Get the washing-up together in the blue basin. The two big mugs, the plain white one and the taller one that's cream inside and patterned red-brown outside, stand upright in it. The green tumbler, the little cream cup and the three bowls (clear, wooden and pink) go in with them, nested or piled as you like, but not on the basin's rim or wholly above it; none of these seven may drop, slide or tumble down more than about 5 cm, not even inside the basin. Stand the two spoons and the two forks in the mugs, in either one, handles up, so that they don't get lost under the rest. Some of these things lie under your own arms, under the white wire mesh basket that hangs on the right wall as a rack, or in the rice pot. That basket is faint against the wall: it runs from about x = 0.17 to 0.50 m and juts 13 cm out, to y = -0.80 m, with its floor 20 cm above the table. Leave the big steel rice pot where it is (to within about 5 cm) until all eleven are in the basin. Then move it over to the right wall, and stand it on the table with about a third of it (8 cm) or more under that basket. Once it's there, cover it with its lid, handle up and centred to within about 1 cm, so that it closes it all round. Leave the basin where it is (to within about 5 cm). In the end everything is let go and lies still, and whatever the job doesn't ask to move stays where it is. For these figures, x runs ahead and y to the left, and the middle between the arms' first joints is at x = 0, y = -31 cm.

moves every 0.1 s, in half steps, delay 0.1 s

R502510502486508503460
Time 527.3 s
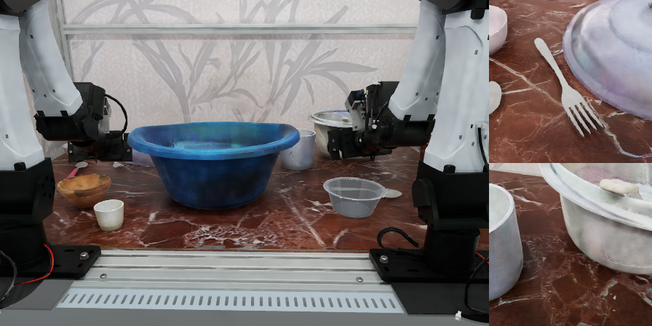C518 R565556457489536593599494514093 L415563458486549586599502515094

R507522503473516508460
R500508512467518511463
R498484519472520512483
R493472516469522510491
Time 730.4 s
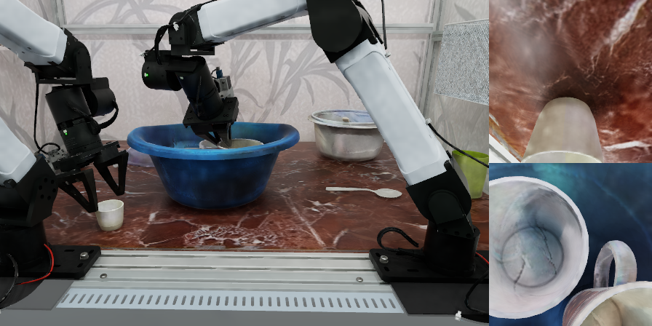C518 R492548431525582552595489472021 L441562391531595491525501597075

L491468494
L494486489
L495488495
L496488499
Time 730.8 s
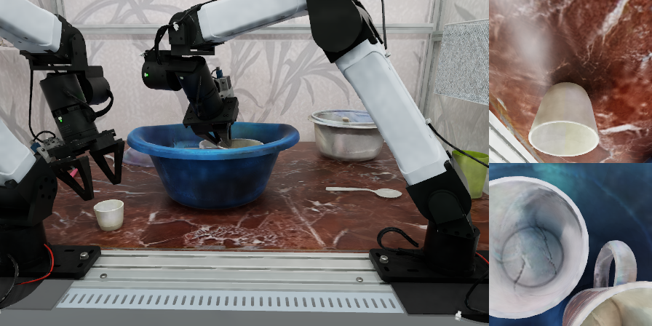C518 R492548431525582552595489472021 L441560390531595490525502597075

L496488501
L498490502
L501492504
L500496502
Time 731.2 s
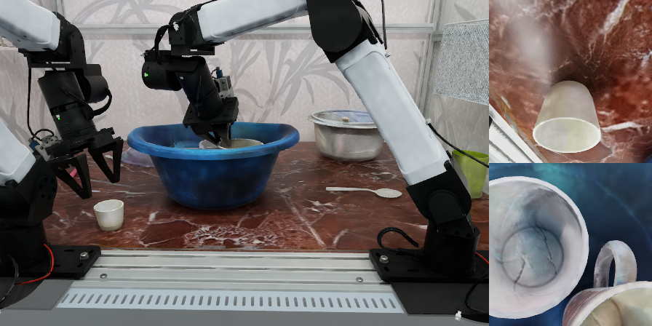C518 R492548431525582552595489472021 L440559390531595490526501596075

hold
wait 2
L507518503
L511532504
L513542505502496500500
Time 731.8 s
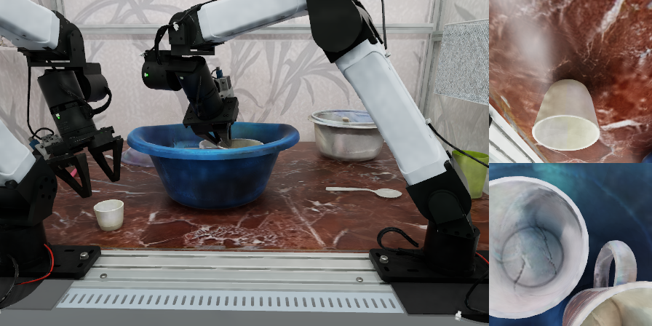C518 R492548431525582552595489472021 L440559391531595492527500596075

L513542502
L511538502
L508534500
L507532496498498500500
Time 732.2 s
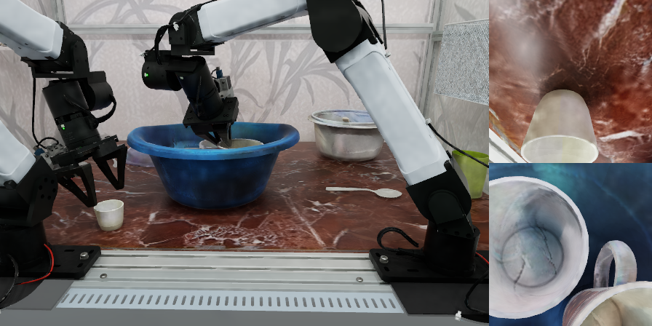C518 R492548431525582552595489472021 L442564391531595493526499596075

L507532494
L507530494
L507532493496498501500
L505528495
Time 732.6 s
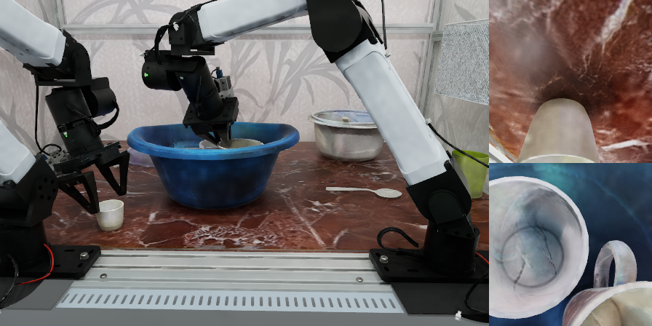C518 R492548431525582552595489472021 L443566390531595492527499596075

L503522495
L503516495
L503514493
L501514494
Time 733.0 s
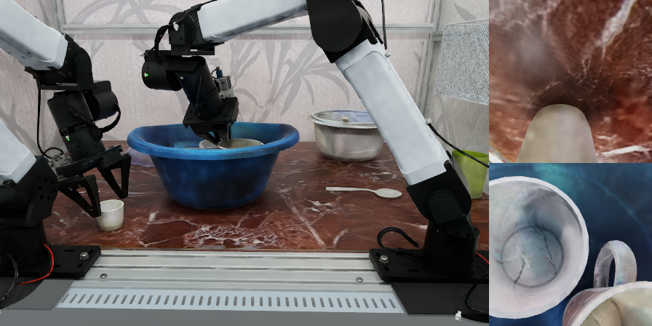C518 R492548431525582552595489472021 L443567391531595492527499596075

L501514494494498501500
L501512494
L501508496
L502504498
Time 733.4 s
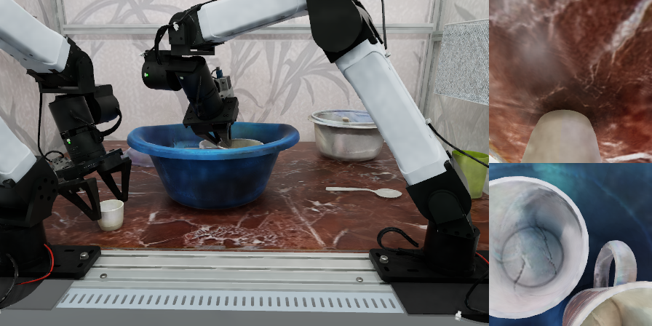C518 R492548431525582552595489472021 L443569390531595490527501596075

hold
hold
hold
hold
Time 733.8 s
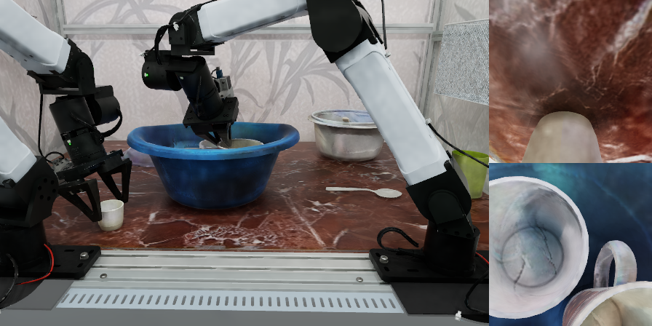C518 R492548431525582552595489472021 L443569390531595491526501596075

L491476498
L483454495496502501500
L480434500500502500500
L482424510
L486448501
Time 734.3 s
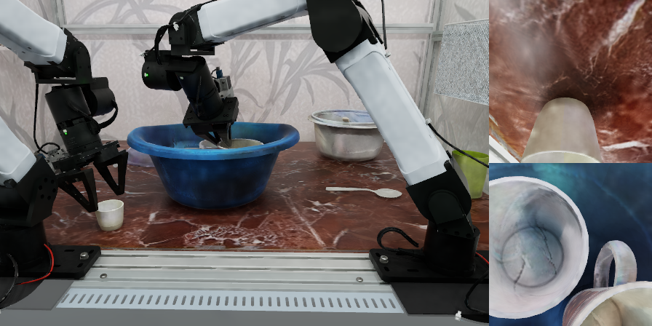C518 R492548431525582552595489472021 L441562391531595492524501597075

L490470492
L493488487
L496490493
L498490498
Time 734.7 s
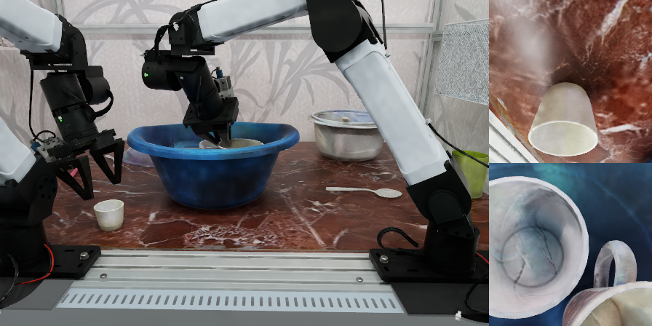C518 R492548431525582552595489472021 L440560390531595490526502597075

L498490500
L498490502
L498492502
L500494502
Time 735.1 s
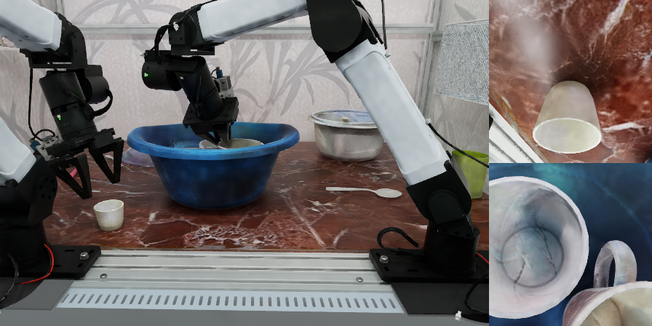C518 R492548431525582552595489472021 L440559390531595489527502596075

hold
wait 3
L507518503502498500500
L511532504
L513542503504496499500
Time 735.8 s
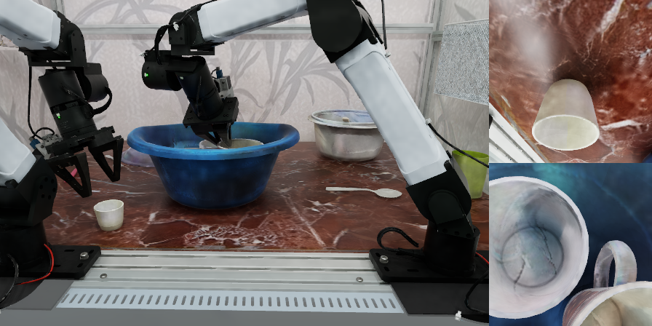C518 R492548431525582552595489472021 L441559391531595491527501596075

L511542502
L509536504502494500500
L509530504
L508530500
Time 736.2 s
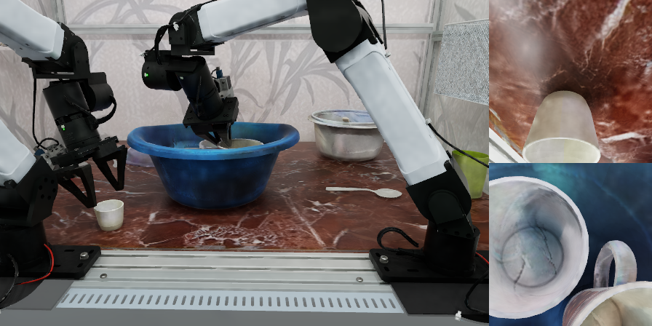C518 R492548431525582552595489472021 L442564391531595492527500596075

L505530497498498500500
L505530495
L505530493
L505528493
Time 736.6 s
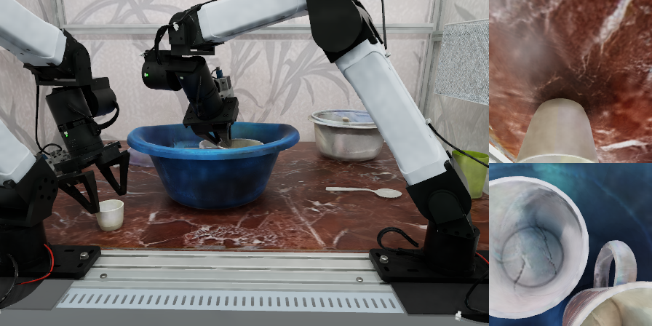C518 R492548431525582552595489472021 L443566390531595492527499596075

L503522495
L502518498
L501516496
L501516494494498501500
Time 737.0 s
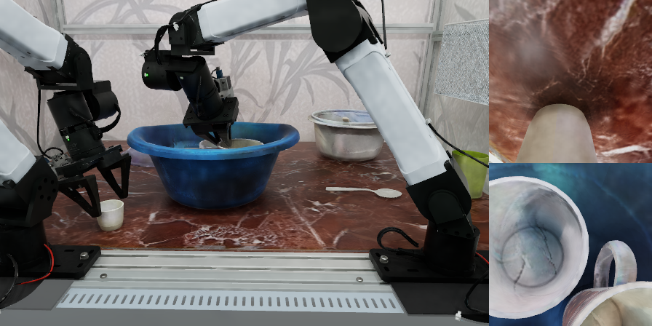C518 R492548431525582552595489472021 L443567391531595493527498596075

L500514492494498501500
L500514492494498501500
L501510494
L499506496
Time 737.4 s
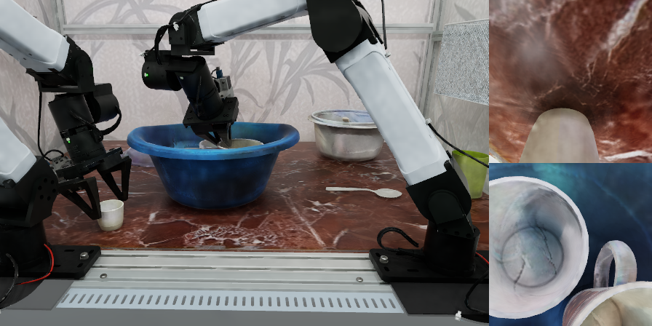C518 R492548431525582552595489472021 L443569390531595491527501596075

L500504500
hold
hold
hold
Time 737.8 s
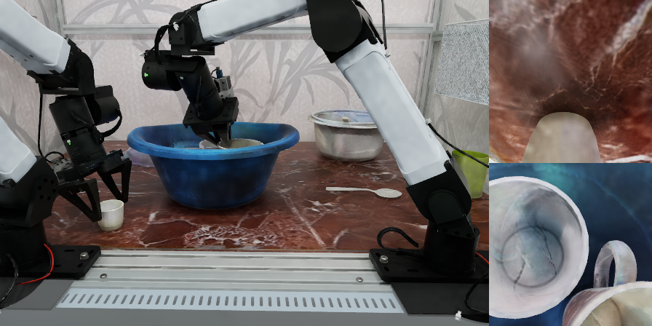C518 R492548431525582552595489472021 L443569390531595491526501596075

hold
L493476495
L484454493496502501500
L482434500498502500500
L482424510502502500500
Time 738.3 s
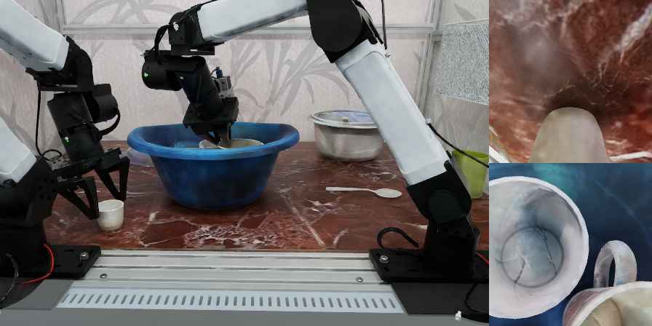C518 R492548431525582552595489472021 L442565390531595490525502597075

L486446503
L490470492
L496486489
L497488495
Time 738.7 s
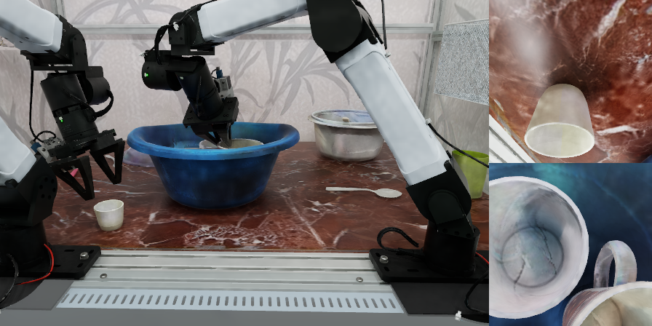C518 R492548431525582552595489472021 L440560391531595490525502597075

L498488498
L498488500
L498488502
L499492504
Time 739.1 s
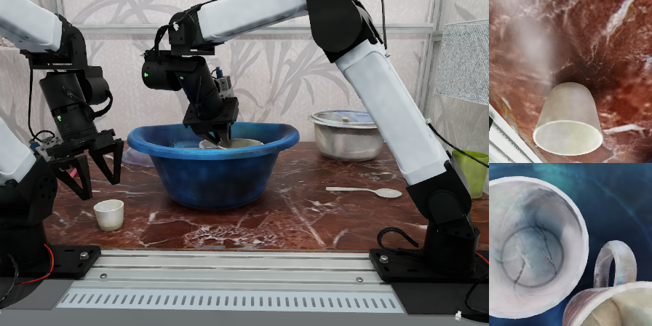C518 R492548431525582552595489472021 L440559390531595489526502596075

L500496502
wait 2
L507516503502498500500
L511530504
L513542505504496499500
